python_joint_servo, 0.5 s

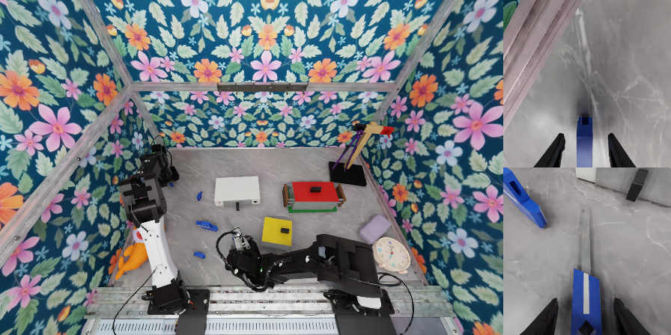R joints 78 117 59 8 37 35, 190 113 22, 68 36 -64, 48 -88 2, 53. L joints 17 138 113 -50 -4 -17, 495 478 22, 21 15 -97, 58 -82 -1, 43. Camera -44 63 804, 63 0 -77, 0 -100 0
right.servo_j([1.368, 2.045, 1.026, 0.137, 0.651, 0.615])
right.gripper.move(0.053)
left.servo_j([0.305, 2.401, 1.964, -0.876, -0.063, -0.300])
left.gripper.move(0.043)

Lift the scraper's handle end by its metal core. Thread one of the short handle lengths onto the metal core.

right.servo_j([1.339, 2.071, 1.041, 0.166, 0.616, 0.599])
left.servo_j([0.304, 2.403, 1.935, -0.851, -0.064, -0.301])
left.gripper.move(0.042)
